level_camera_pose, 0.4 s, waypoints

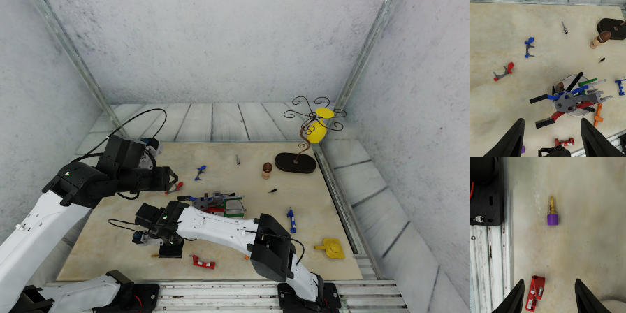R -211 676 184, -26 97 -3, -5 2 100, 53. L -212 483 332, 31 77 56, 95 -25 -17, 54. Camera 792, 0 75 66, 100 0 0
R447669296474597497495502600053 L447621333531577556595475483054

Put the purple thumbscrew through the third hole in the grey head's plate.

R438676297468595498490499600053 L449620335533575557594473480055
